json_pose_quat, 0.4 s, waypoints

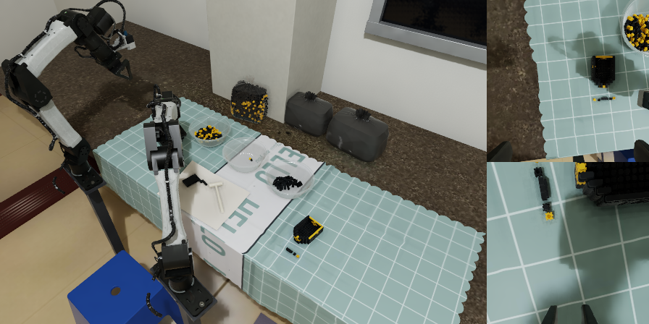R 293 139 73, 8 32 -94, 99 -10 5, 18. L 274 356 310, 46 -1 -89, 2 -100 2, 94. Camera -197 -759 921, 51 52 -69, 71 -70 0
{"right": {"position": [0.293, 0.139, 0.073], "rotation": [0.093, -0.730, -0.663, -0.139], "gripper": 0.018}, "left": {"position": [0.274, 0.356, 0.310], "rotation": [0.009, 0.972, 0.010, 0.235], "gripper": 0.094}}

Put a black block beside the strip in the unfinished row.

{"right": {"position": [0.386, -0.018, 0.108], "rotation": [0.088, -0.801, -0.583, -0.110]}}
